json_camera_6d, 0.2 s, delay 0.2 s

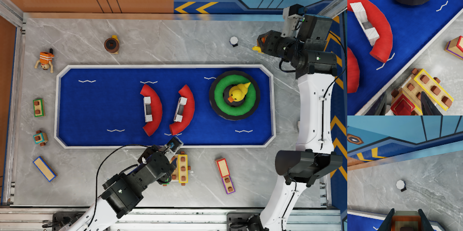R 299 -249 760, -28 -52 81, 92 9 37, 31. L -17 127 750, 45 -24 86, 71 67 -18, 49. Camera 860, 1 -10 -100
{"right": {"position": [0.299, -0.249, 0.760], "rotation": [0.265, -0.852, -0.452, 0.924, 0.091, 0.372], "gripper": 0.031}, "left": {"position": [-0.017, 0.127, 0.750], "rotation": [0.533, -0.697, -0.480, 0.715, 0.674, -0.185], "gripper": 0.049}}

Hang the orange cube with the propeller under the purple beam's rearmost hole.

{"right": {"position": [0.183, -0.179, 0.726], "rotation": [0.340, -0.937, -0.085, 0.751, 0.215, 0.624], "gripper": 0.000}, "left": {"position": [-0.018, 0.086, 0.706], "rotation": [0.493, -0.275, -0.825, 0.568, 0.820, 0.067], "gripper": 0.049}}
